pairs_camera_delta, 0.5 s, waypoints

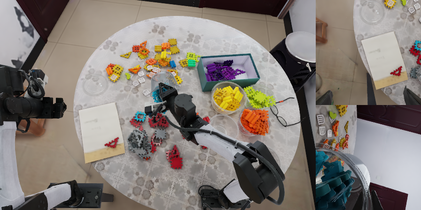R 16 -79 820, -45 -71 55, -26 -48 -84, 8. L -368 7 672, 0 -1 100, 100 2 0, 92. Camera 927, 2 -44 -90

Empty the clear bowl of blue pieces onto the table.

R: position x=+4 y=-20 z=-11 rotation rx=-20.4 ry=-5.7 rz=+13.0 grip=-8 | L: rotation rx=+0.1 ry=+0.0 rz=+0.0
